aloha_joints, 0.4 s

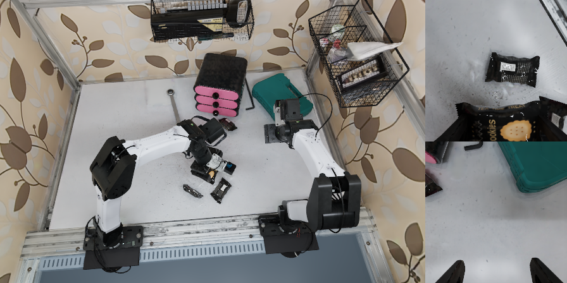R joints 0 72 50 -39 1 0, 305 -305 130, 49 0 -87, 0 -100 0, 64. L joints -55 113 87 -57 18 67, 189 -54 86, -19 -28 -94, -83 55 0, 65. Camera -193 -37 969, 50 -3 -87, -8 -100 -1
[-0.954, 1.975, 1.523, -0.994, 0.316, 1.174, 0.72, 0.002, 1.254, 0.866, -0.676, 0.010, -0.003, 0.72]

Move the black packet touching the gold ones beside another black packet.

[-1.071, 1.999, 1.551, -0.899, 0.247, 0.765, 0.69, 0.002, 1.254, 0.866, -0.676, 0.010, -0.003, 0.72]
